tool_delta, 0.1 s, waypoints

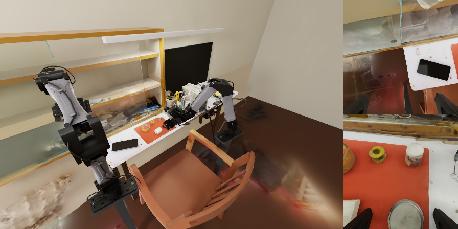R -32 659 805, -58 64 50, 66 0 75, 85. L -446 383 520, -25 88 41, 86 0 51, 90. Camera 689, 0 58 81, 100 0 0

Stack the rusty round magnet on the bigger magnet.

R528504470503506504501 L500500500500500499501
